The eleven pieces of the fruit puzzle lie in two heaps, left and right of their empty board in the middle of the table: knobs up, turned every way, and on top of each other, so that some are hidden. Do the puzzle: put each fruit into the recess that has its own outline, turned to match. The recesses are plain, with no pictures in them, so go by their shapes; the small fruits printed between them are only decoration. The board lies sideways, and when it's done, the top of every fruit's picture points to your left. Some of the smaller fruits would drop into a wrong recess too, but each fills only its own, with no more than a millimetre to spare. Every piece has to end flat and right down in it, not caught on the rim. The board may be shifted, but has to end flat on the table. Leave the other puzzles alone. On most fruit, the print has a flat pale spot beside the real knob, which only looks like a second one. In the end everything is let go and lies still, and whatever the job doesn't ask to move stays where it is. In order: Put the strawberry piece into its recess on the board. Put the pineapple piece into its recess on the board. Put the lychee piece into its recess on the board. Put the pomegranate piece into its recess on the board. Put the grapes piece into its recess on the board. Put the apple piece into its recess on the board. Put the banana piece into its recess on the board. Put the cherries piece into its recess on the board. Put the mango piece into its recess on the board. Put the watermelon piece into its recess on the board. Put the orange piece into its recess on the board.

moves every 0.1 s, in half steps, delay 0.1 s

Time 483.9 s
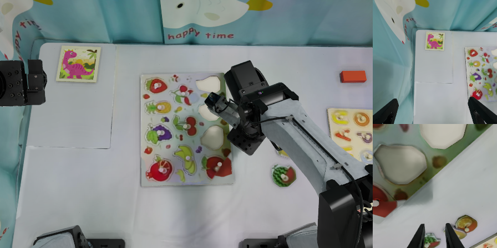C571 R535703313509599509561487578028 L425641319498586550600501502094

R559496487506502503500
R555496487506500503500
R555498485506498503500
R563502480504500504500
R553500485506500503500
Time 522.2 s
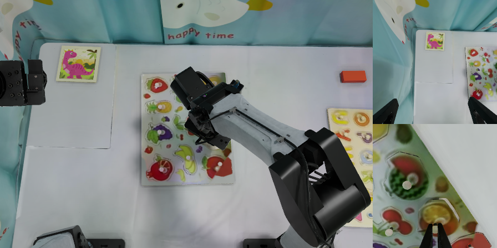C571 R513710317507599512584500445008 L425641319498586550600501502094

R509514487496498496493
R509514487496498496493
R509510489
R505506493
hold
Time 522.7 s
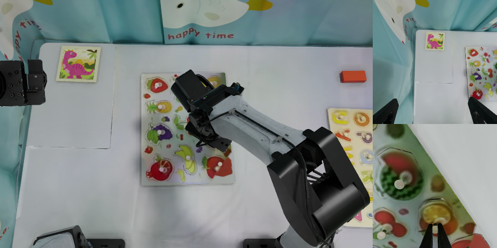C571 R514712315508599510584499446008 L425641319498586550600501502094

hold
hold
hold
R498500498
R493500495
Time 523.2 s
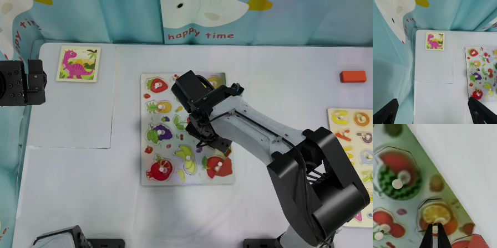C571 R514712315509599510584498446008 L425641319498586550600501502094

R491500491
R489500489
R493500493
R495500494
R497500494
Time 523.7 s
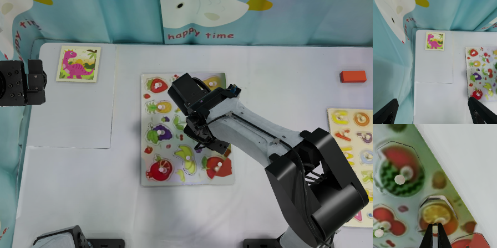C571 R513712314509599511585498448008 L425641319498586550600501502094

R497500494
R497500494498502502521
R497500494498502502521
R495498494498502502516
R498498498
